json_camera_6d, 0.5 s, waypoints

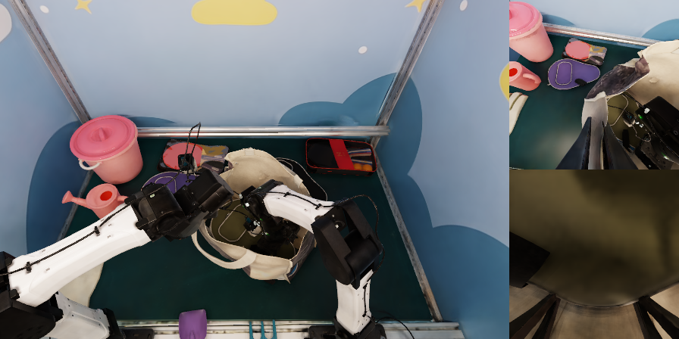R 80 249 853, 22 75 62, 61 -61 51, 97. L -142 70 714, -6 -14 99, 99 -14 4, 16. Camera 879, 1 -63 -77
{"right": {"position": [0.080, 0.249, 0.853], "rotation": [-0.763, -0.263, 0.591, 0.606, -0.609, 0.512], "gripper": 0.097}, "left": {"position": [-0.142, 0.070, 0.714], "rotation": [-0.130, -0.981, -0.143, 0.990, -0.137, 0.040], "gripper": 0.016}}

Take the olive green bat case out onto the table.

{"right": {"position": [0.074, 0.247, 0.860], "rotation": [-0.738, -0.286, 0.611, 0.639, -0.586, 0.498], "gripper": 0.097}, "left": {"position": [-0.148, 0.065, 0.716], "rotation": [-0.160, -0.977, -0.144, 0.985, -0.168, 0.043], "gripper": 0.012}}
